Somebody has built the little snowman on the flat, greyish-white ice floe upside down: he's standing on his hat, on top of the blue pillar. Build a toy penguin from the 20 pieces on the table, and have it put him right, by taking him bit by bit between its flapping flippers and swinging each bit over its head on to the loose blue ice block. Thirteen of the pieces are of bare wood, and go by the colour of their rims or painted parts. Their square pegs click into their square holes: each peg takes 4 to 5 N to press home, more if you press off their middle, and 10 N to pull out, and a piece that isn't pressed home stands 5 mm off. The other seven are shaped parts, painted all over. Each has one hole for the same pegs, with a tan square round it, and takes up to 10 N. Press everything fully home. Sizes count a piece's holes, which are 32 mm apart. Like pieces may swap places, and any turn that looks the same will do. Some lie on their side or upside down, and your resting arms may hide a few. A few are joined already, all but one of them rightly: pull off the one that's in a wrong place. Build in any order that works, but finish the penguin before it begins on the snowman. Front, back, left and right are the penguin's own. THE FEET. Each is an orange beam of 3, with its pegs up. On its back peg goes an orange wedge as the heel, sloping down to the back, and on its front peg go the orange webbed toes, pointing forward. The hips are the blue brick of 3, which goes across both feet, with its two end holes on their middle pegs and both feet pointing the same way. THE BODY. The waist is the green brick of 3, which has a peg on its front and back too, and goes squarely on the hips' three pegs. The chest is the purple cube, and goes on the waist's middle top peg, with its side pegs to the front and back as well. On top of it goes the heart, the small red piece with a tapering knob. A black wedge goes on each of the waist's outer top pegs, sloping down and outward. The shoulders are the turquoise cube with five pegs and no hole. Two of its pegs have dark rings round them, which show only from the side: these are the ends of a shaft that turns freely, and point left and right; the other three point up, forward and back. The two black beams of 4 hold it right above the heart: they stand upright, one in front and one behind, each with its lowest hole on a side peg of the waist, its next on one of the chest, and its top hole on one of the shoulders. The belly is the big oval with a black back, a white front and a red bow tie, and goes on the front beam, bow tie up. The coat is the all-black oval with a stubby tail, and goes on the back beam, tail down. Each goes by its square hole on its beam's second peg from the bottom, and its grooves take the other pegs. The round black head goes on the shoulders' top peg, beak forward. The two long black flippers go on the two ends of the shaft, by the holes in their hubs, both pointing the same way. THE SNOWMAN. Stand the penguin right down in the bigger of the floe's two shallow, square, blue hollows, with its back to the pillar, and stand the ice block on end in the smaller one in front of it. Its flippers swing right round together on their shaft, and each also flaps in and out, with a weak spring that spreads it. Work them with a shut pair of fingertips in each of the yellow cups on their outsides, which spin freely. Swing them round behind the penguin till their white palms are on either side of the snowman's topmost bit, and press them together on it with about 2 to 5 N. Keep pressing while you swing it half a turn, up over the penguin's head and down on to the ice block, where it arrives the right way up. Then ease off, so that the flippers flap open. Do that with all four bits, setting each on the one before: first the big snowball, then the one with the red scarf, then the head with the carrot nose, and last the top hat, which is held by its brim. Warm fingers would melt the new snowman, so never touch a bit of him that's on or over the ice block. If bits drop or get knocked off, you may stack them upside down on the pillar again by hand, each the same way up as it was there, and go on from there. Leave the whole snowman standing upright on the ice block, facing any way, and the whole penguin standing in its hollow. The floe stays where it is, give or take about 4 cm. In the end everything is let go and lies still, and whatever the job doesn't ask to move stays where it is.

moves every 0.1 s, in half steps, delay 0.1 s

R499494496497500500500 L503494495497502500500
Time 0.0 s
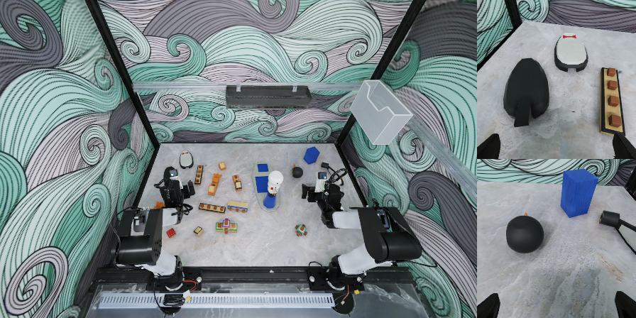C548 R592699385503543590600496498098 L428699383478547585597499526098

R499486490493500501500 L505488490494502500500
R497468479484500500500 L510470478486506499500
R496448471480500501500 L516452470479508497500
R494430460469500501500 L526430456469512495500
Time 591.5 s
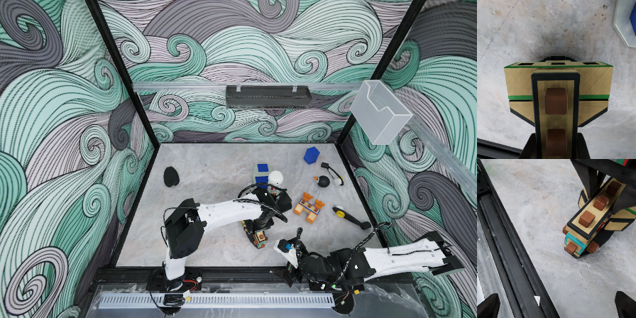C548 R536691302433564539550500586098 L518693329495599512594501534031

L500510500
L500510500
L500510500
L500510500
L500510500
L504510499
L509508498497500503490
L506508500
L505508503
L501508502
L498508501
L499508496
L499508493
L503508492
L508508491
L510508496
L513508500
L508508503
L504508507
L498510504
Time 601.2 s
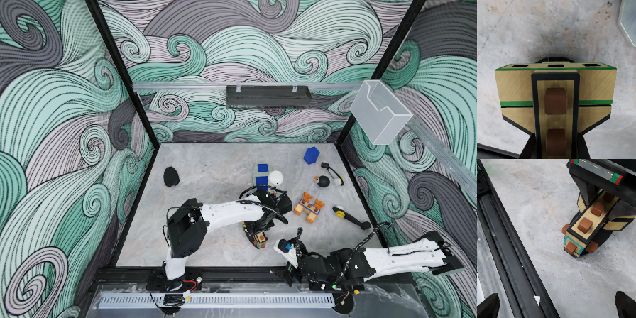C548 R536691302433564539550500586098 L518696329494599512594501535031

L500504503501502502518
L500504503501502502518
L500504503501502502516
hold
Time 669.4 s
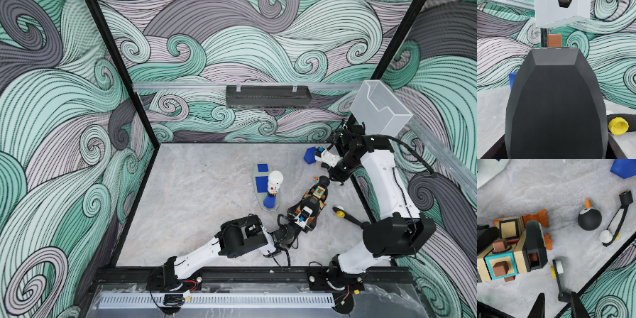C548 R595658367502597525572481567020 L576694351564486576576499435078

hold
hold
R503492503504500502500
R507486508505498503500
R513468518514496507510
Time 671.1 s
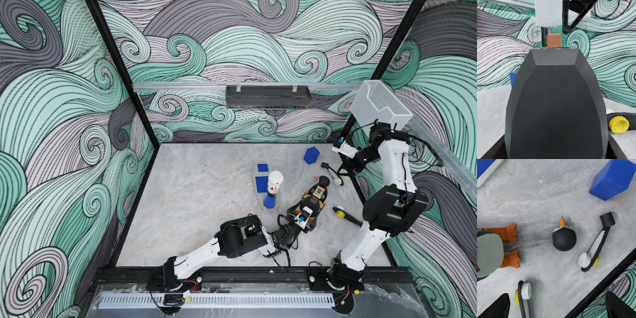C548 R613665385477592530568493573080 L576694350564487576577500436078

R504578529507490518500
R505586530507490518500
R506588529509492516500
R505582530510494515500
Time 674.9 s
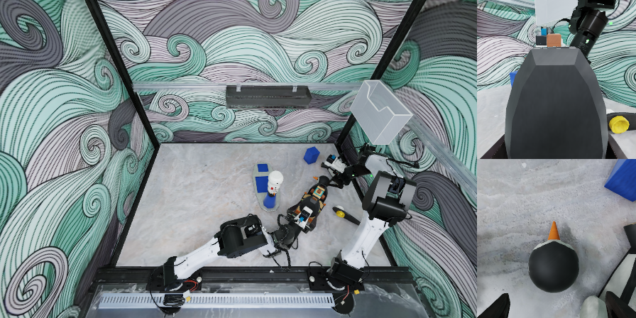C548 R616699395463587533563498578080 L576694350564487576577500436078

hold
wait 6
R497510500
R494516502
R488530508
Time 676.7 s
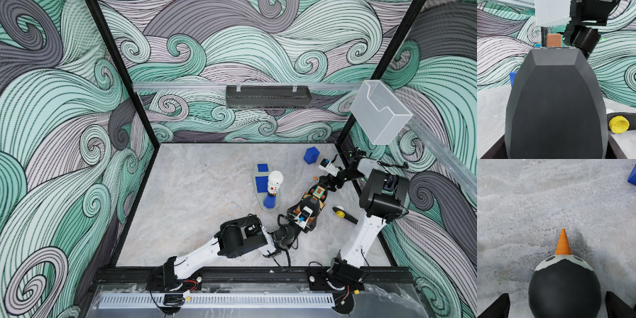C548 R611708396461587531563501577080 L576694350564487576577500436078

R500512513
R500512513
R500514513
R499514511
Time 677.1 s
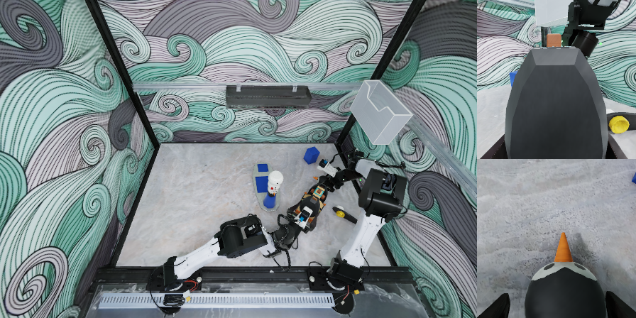C548 R611710397461587531564501577080 L576694350564487576577500436078

R502508509
R505504509
R507500508
R507500508
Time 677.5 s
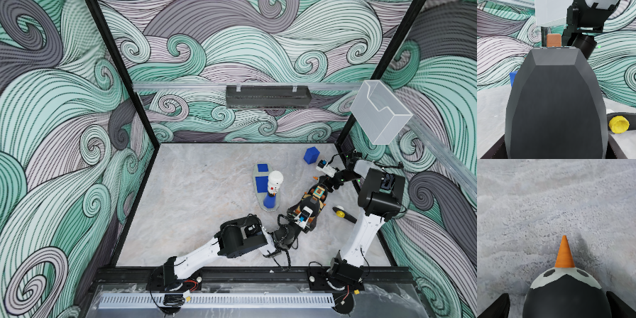C548 R610712397461587531564501577080 L576694350564487576577500436078

R505500506
R505500506
R505500506
R505500506
R505500506
R505500506
R504500505
R504500502
R504500502
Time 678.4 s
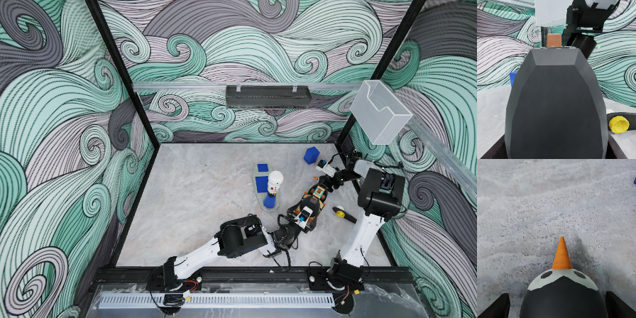C548 R610712398461586532563500577080 L576694350564487576577500436078

R506502500
R506502500
R506502500
R506502500
R506502500
R504500499
R503500500
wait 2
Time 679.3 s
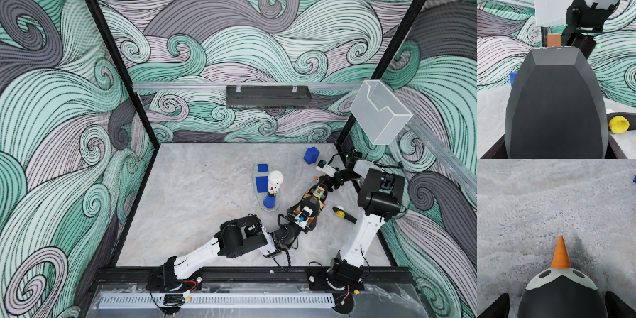C548 R610712398462587532564500577080 L576694350564487576577500436078

hold
R501500502500500500460
R501498502500500500460
R501498502500500500460
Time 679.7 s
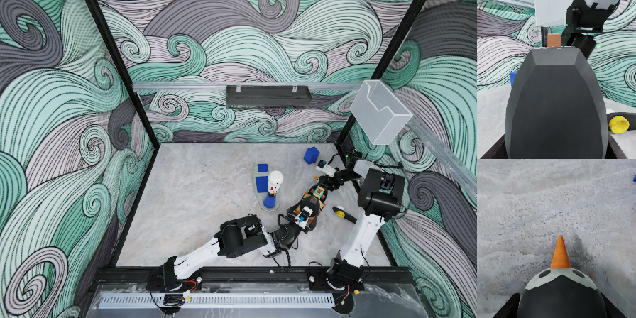C548 R610712398462587532564500577060 L576694350564487576577500436078

R501498502500500500460
R501498502503500500460
R501498502503500500460
R501486502
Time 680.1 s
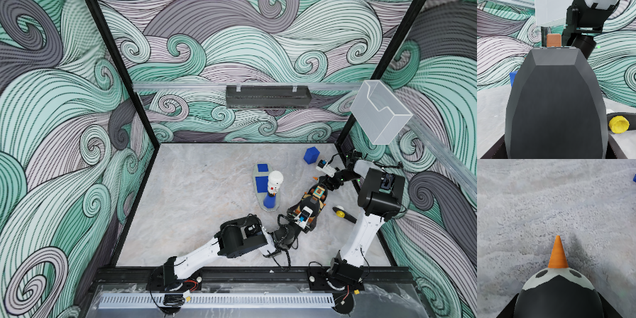C548 R610712398462587532564500577057 L576694350564487576577500436078

R500476500
R499454498500502500490
R498434501
R490408501497508497490
R483388499495514497490
R470360489490524495490
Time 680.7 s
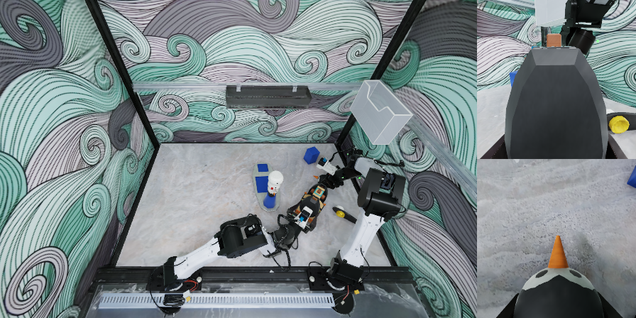C548 R610708398463588530565502576057 L576694350564487576577500436078

R462340480485532495490
R458332470481540493490
R457336463477546491490
R457362450474550491490
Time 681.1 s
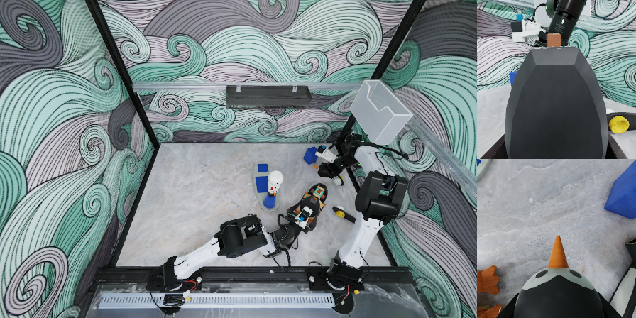C548 R604690399468590529573503569057 L576694350564487576577500436078

R460384442472554490490
R464406434475558490490
R469414434481560487490
R473416436488560486490
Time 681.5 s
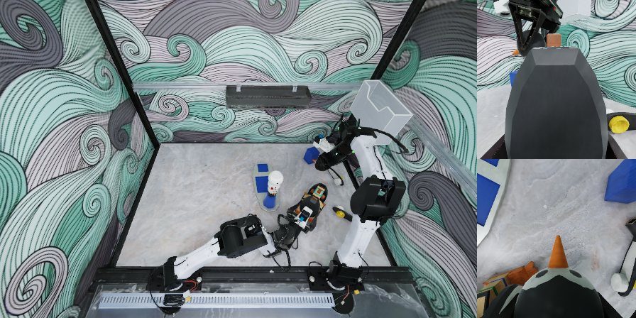C548 R595673394480595522587507548057 L576694350564487576577500436078

R479412442497560484490
R483412446507560486490
R485412446514560485490
R490412445519562489490
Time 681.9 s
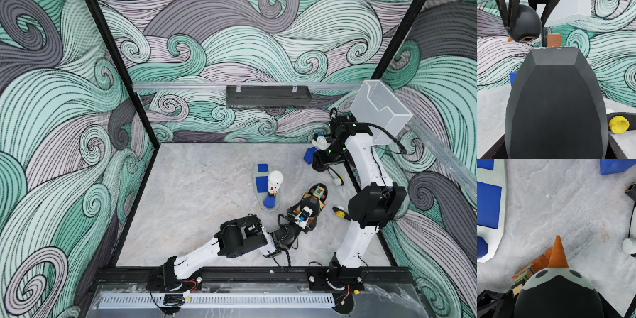C548 R589665387491598520596503527057 L576694350564487576577500436078

R491420444522562489490
R497428444525560492490
R501432449526560493490
R505432454530558495490
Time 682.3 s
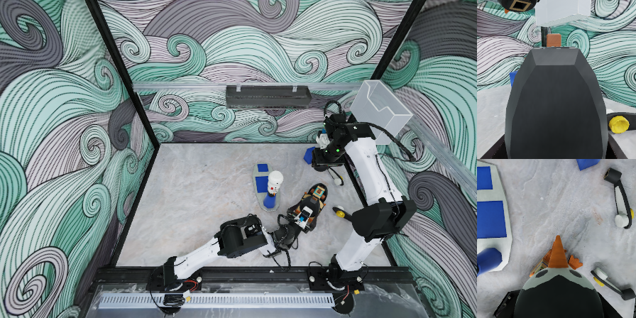C548 R584655379502596529600497502057 L576694350564487576577500436078

R506432455533558495490
R509440452533558498490
R512446453534558500490
R518470450527560498490
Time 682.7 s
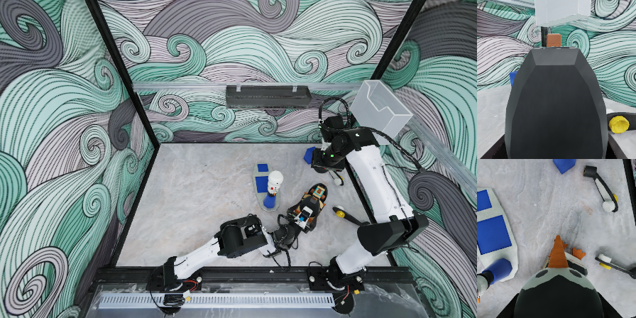C548 R581648372511592537597497478057 L576694350564487576577500436078

R519490449520562496490
R521510450516560494490
R525516455513556494490
R527508461515546495490
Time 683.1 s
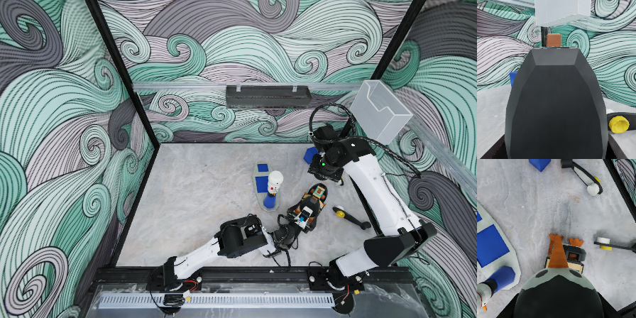C548 R579649363523590538588497452057 L576694350564487576577500436078

R527502474517536496490
R526500481517526496490
R522500489516518494490
R519496497517514496490
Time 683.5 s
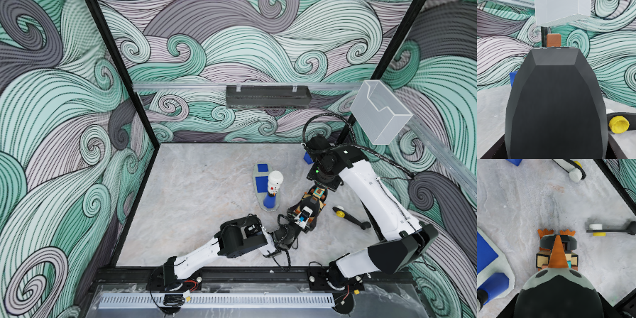C548 R581655358530589534579496439057 L576694350564487576577500436078

R516490500516510497490
R514488501516508497490
R514488501515506495490
R514492501515504495490
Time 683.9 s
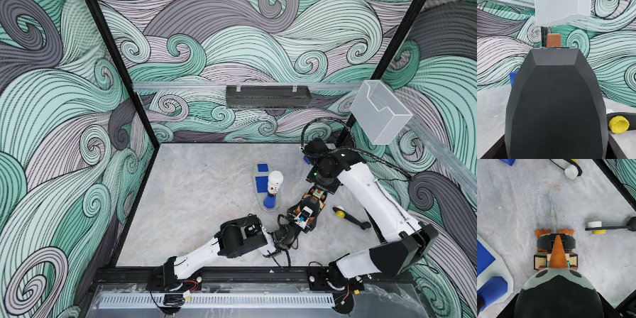C548 R581657358531589533577497436057 L576694350564487576577500436078

R515492503515504495490
R514486504515504495490
R514480504515504495490
R514476504515504495490
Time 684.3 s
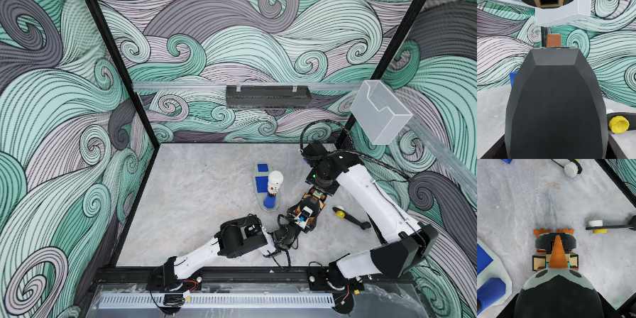C548 R581659357532589533577497436058 L576694350564487576577500436078

R514478501513502497490
R514478501513502497490
R514478501512502495490
R514478501512502495490
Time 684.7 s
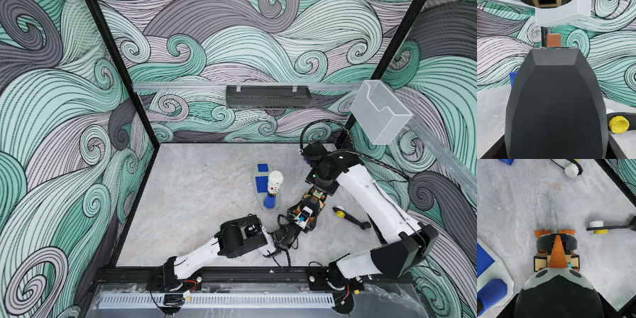C548 R581659358532589534576497435058 L576694350564487576577500436078

R516478500512502495490
R516478500512502495490
R516478500512502495490
R516478500512502495490
R516478500512502495490
R513480500510502496490
R508488501507502496490
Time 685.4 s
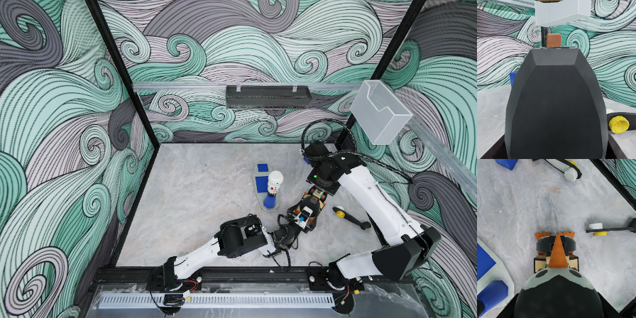C548 R582658358532588536576498435058 L576694350564487576577500436078

R505496503
R503500503
hold
hold
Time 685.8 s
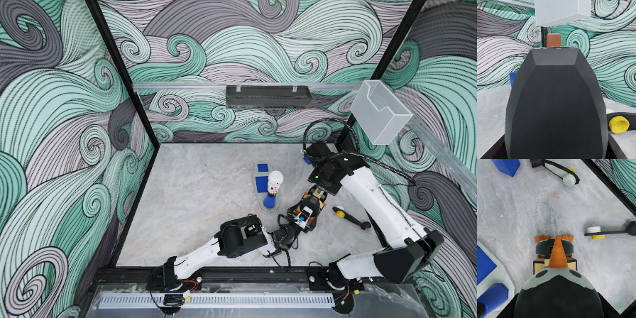C548 R583656358533586538576499435058 L576694350564487576577500436078

R501508504
R502512506500498500490
R504518505
R505516506503496500490
R502514506
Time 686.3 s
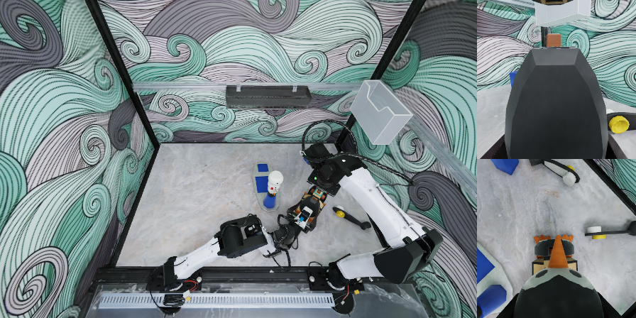C548 R583659358534586538576499435058 L576694350564487576577500436078

R504514507
R502512509
R501514507
R500512506
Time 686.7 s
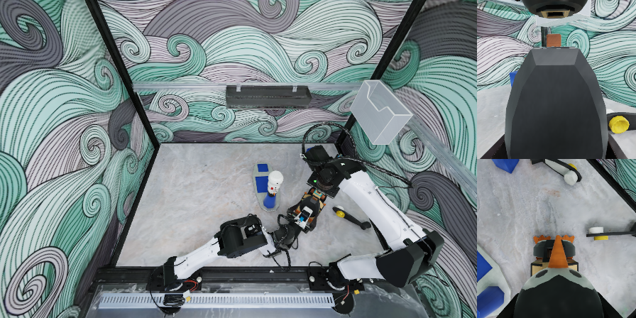C548 R583662358534586539577499436058 L576694350564487576577500436078

R501512504
R501506504
R501502504
hold
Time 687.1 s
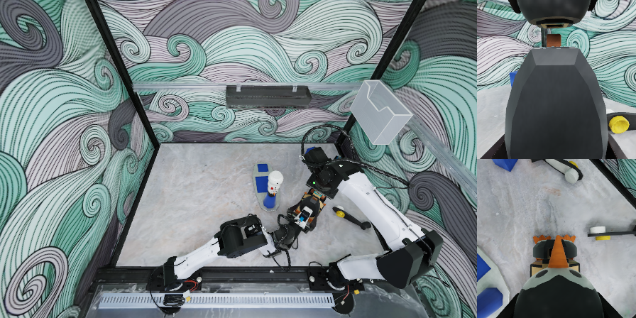C548 R583664358533586539577499436058 L576694350564487576577500436078

hold
hold
hold
hold
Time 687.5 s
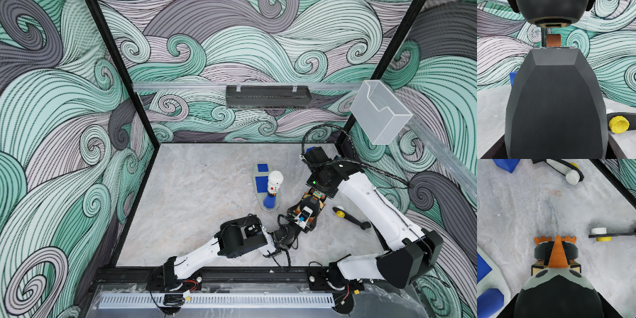C548 R583663359533586540577500436058 L576694350564487576577500436078

hold
hold
hold
R499506498497498503490
R500512500495498504490
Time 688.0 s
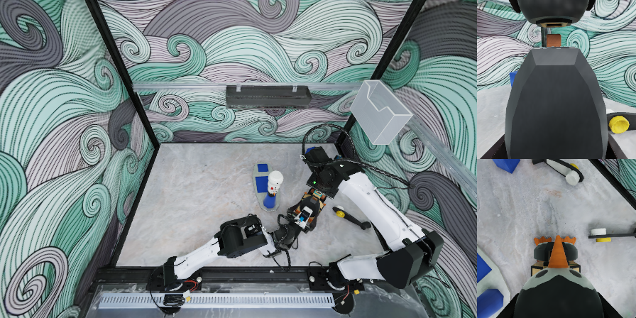C548 R584663359533586540577499436058 L576694350564487576577500436078

R500516500495498504490
R497518500495498504490
R494518500497496505490
R493516501
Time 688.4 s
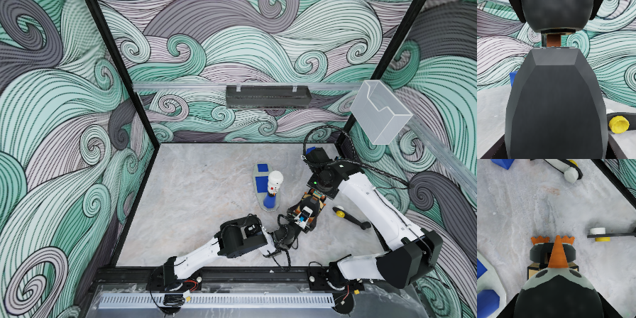C548 R584665359533586538577499436058 L576694350564487576577500436078

R493516501
R493514501
R493516501
R493514501
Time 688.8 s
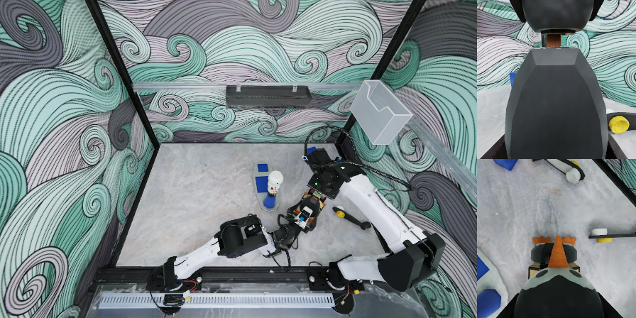C548 R585665359532586540578500437058 L576694350564487576577500436078

R493516501
R493516501
R493514501
R493516501
R493516501
R493516501
R493514501
R493516501
R493514501
R485512497496500501490
R476508494
R482508492
R490508488
R501506492
R506506495
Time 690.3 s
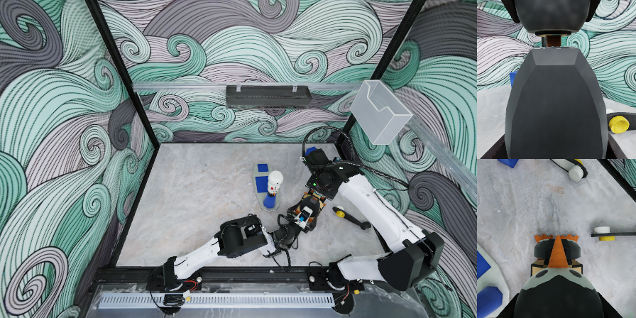C548 R583666358531586540578500438058 L576694350564487576577500436078

R504504499
R503504503
R495504504
R490502506
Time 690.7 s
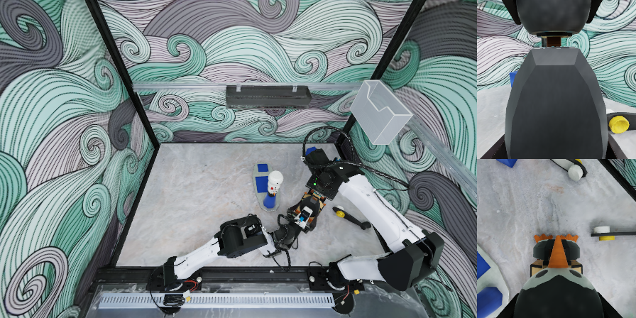C548 R583666358531586540578501437058 L576694350564487576577500436078

R486502499
R486500493
R491496489
R495496485
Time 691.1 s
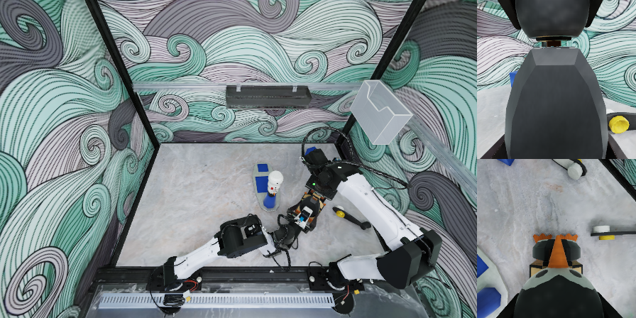C548 R583667359532587538578499437058 L576694350564487576577500436078

R502496487
R508496491
R507496499
R504498505
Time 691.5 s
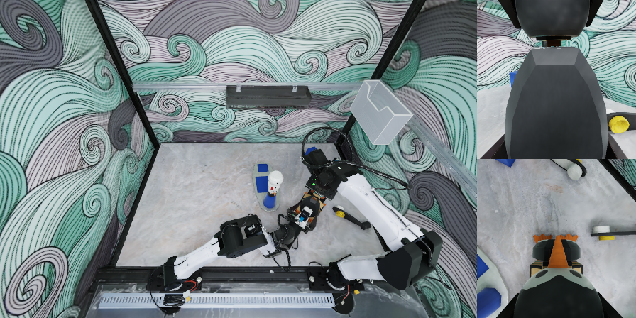C548 R583667358532586539578500437058 L576694350564487576577500436078

R497498505
R490496506
R487496506
R494498502
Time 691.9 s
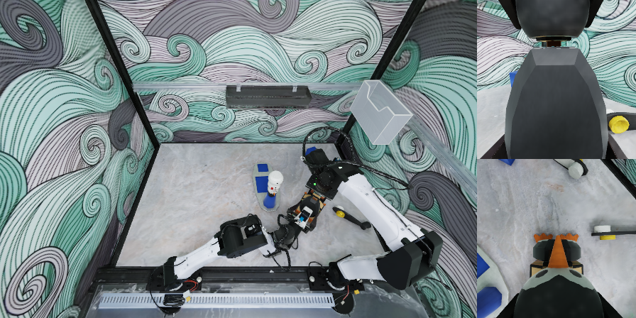C548 R583667359531587538578500437058 L576694350564487576577500436078

R499500498
R502502496
R502502496
R502502496
R499500496
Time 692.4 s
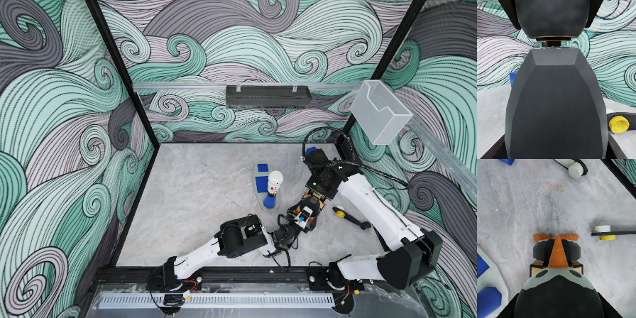C548 R583667359531587538578500437058 L576694350564487576577500436078

R499502496
R502502496
R502502496
R502502496
R502502496
R502502496
R502502496
R502500496
R502502496
R502502496
R500506497
R502510499
R499518496496500501490
R498526491490498501490
R495530488486498502490
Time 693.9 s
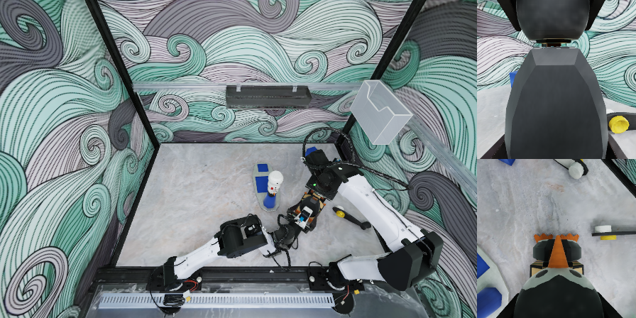C548 R583668359531587539578501437058 L576694350564487576577500436078

R493532485484498503490
R490540479480496504490
R488546476476496505490
R486554475473496505490
R485562471467494505490
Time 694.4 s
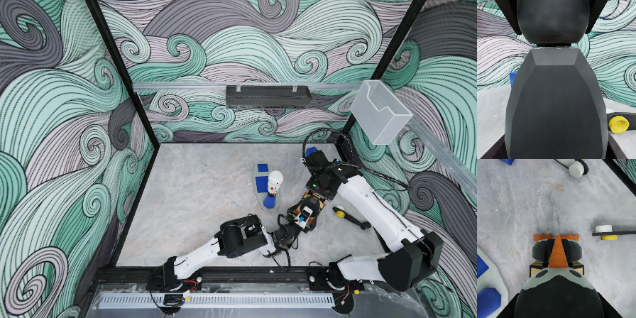C548 R583668358531587539578501437058 L576694350564487576577500436078

R485568468466494506490
R483572465463494506490
R484570463463494503490
R484568463462496499490
R486568465464496502490
R486568465469494503490
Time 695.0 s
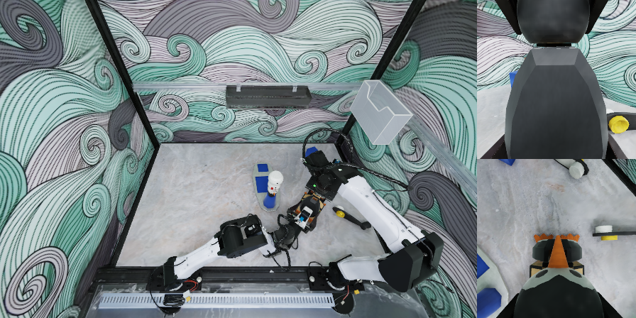C548 R583668358531586540578501437058 L576694350564487576577500436078

R484568466468494509490
R482566468469494513490
R481566466464494513490
R480566465458494513490
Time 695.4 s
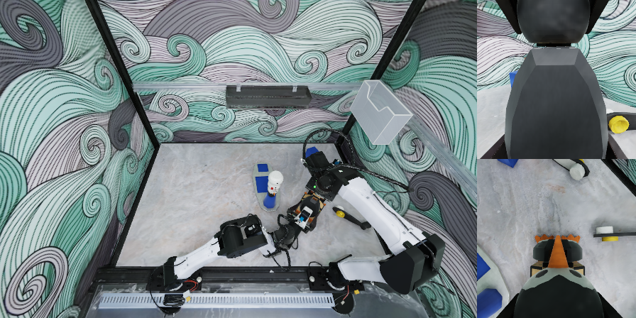C548 R583668358531586541578502438057 L576694350564487576577500436078

R481566463455494510490
R481568463453494507490
R481568463459494504490
R481568463466494506490
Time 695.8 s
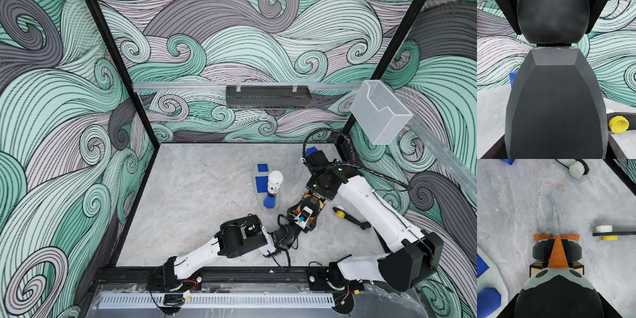C548 R583668359530587539578501438057 L576694350564487576577500436078

R483562465468496506490
R487554469471496506490
R489544475476498505490
R491536481481498503490
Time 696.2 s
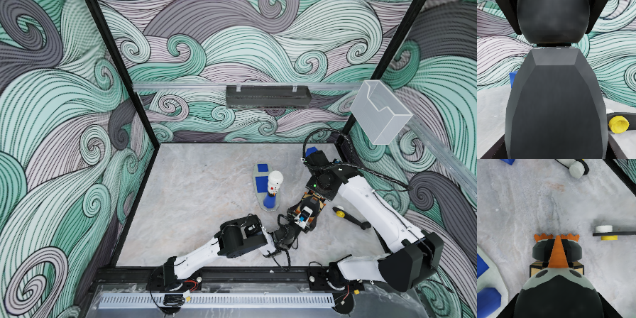C548 R583668358530587539578501438057 L576694350564487576577500436078

R494526487486498502490
R496518493490500501490
R497508497494500500490
R500498503500502500490
R500490503
R500482503
R500486503
R500488503
R500488503
R500488503
R500488503
R500488503
R500488503
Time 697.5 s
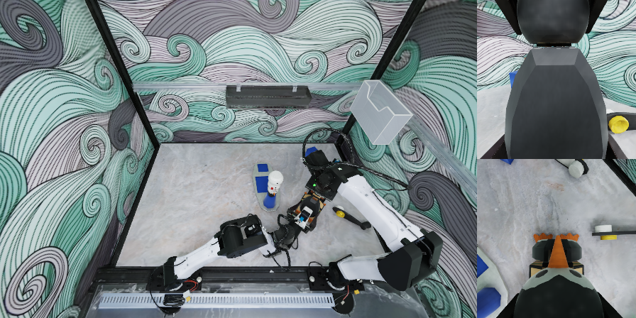C548 R583668358531587539578500437057 L576694350564487576577500436078

R500488503
R498488504
R498490504
R500492506
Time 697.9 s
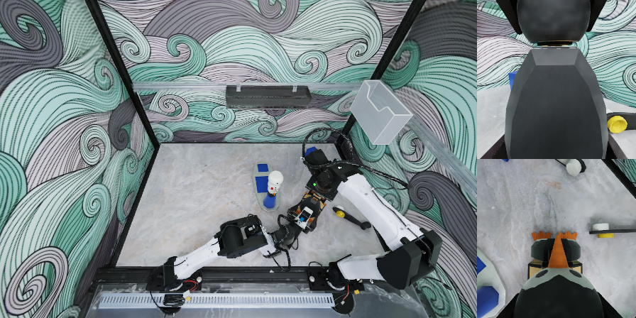C548 R584668358531588537578499437057 L576693350564487576576500435078

R498492507
R497492508
R497492508
R497492508
R497492508 L500502503498500501517
R497492508 L500502503498500501517
